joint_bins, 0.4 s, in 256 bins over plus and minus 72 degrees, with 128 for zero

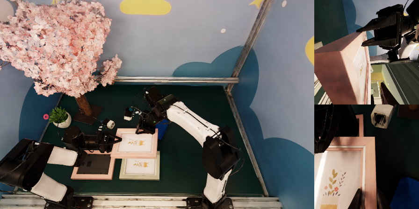R joints 37 103 90 -55 -32 -42, 279 12 185, -6 62 -78, 99 -5 -11, 24. L joints -12 90 18 78 79 -93, 219 91 179, -1 -100 0, -5 0 100, 47. Camera -130 -75 868, 64 0 -77, 1 -100 0

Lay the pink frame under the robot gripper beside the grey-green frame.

123 123 126 123 125 122 0 136 125 123 133 130 125 229
